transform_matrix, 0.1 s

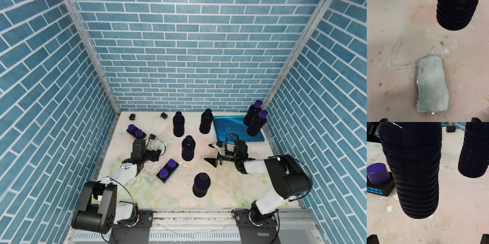R 317 -94 98, 36 89 -28, 93 -37 -1, 93. L 344 223 89, 72 -31 -63, -39 -92 1, 72. Camera -115 70 882, 65 -2 -76, -1 -100 2
right matrix: 0.109 0.928 0.356 0.317 0.257 -0.373 0.892 -0.094 0.960 -0.006 -0.280 0.098; gripper: 0.093
left matrix: 0.581 -0.386 0.717 0.344 -0.235 -0.922 -0.307 0.223 0.779 0.010 -0.626 0.089; gripper: 0.072

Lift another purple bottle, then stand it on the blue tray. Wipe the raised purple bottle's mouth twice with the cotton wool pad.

right matrix: 0.090 0.949 0.301 0.309 0.252 -0.315 0.915 -0.081 0.964 -0.007 -0.267 0.100; gripper: 0.094
left matrix: 0.581 -0.386 0.717 0.344 -0.235 -0.923 -0.306 0.223 0.779 0.010 -0.627 0.090
